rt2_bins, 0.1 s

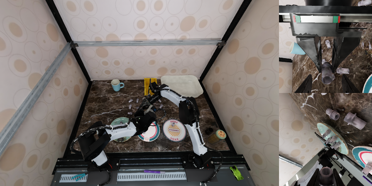R 352 56 116, -37 79 -48, -35 -60 -72, 22. L 320 54 133, 89 3 -46, -35 -61 -71, 46. Camera -107 76 877, 62 -1 -78, -2 -100 0

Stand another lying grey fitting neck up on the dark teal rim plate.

0 128 128 128 128 127 128 214 127 128 128 128 128 128 124
